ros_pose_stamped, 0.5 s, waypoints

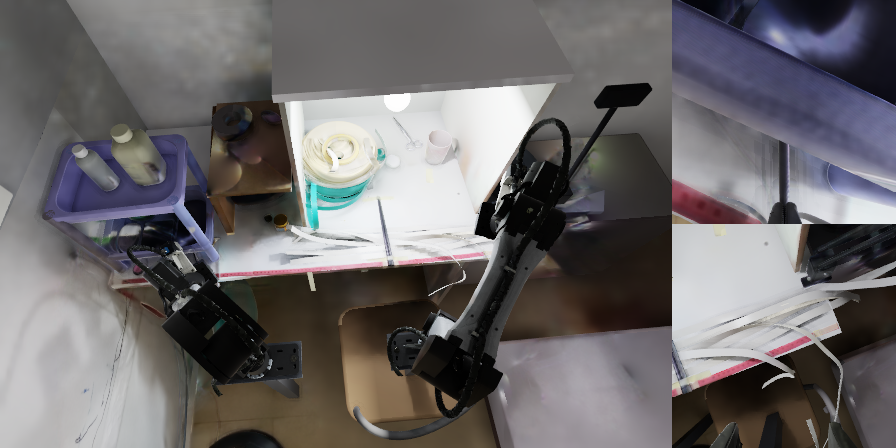R 193 -325 252, 46 -17 -87, -35 -94 0, 48. L 242 367 26, 69 15 -71, 41 -88 22, 3. Camera -159 17 938, 49 -2 -87, -7 -100 -2
right_pose: {position: {x: 0.1932, y: -0.3253, z: 0.2518}, orientation: {x: 0.953, y: -0.171, z: 0.247, w: 0.043}}
right_gripper: {position: 0.0479}
left_pose: {position: {x: 0.2424, y: 0.3673, z: 0.0263}, orientation: {x: 0.892, y: 0.240, z: 0.382, w: 0.021}}
left_gripper: {position: 0.0028}

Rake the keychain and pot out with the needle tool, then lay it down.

right_pose: {position: {x: 0.1933, y: -0.3253, z: 0.2519}, orientation: {x: 0.953, y: -0.171, z: 0.247, w: 0.043}}
right_gripper: {position: 0.0486}
left_pose: {position: {x: 0.2395, y: 0.3690, z: 0.0306}, orientation: {x: 0.808, y: 0.427, z: 0.404, w: -0.043}}
left_gripper: {position: 0.0000}
